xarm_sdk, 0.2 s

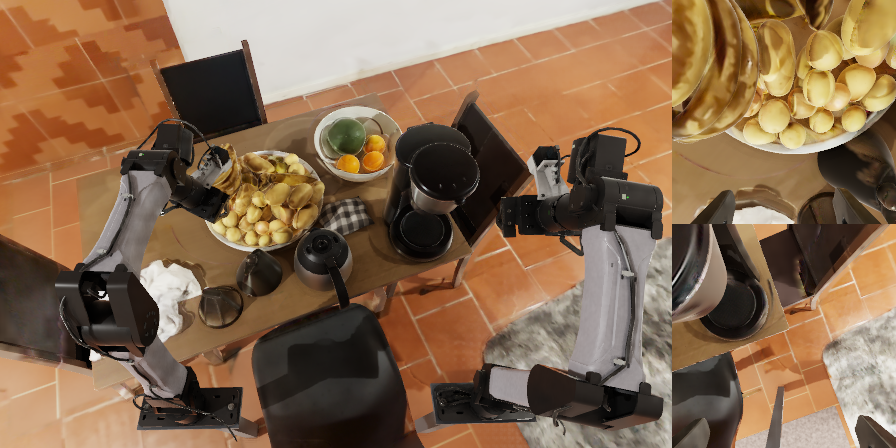R 274 -351 303, 45 2 -89, 1 -100 -2, 92. L 393 270 178, 29 -17 -94, -48 -88 1, 62. Camera -103 4 934, 51 -1 -86, -2 -100 0
right.set_servo_cartesian([274.0, -350.6, 302.5, -178.9, -27.0, -0.2])
right.set_gripper_position(850)
left.set_servo_cartesian([392.6, 270.2, 177.9, 179.5, -19.7, -28.2])
left.set_gripper_position(576)

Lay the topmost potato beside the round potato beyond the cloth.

right.set_servo_cartesian([274.0, -350.6, 302.7, -178.9, -27.0, -0.2])
left.set_servo_cartesian([404.6, 238.8, 186.4, 179.9, -20.8, -34.3])
left.set_gripper_position(571)
